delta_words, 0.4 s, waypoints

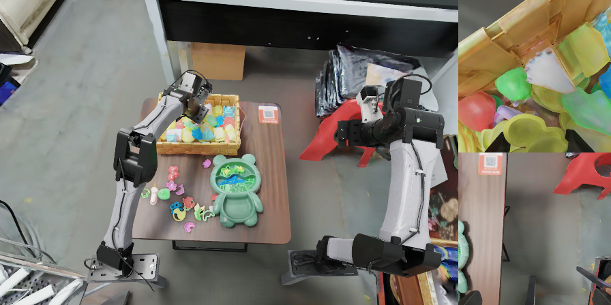R 353 619 410, -1 88 48, 100 1 1, 92. L -103 869 670, 16 88 44, 84 11 -53, 47. Camera 933, 2 87 50, 100 -2 0

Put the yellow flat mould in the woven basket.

R right 0 L right 1 up 2 away 4 tipaway 1 open 12
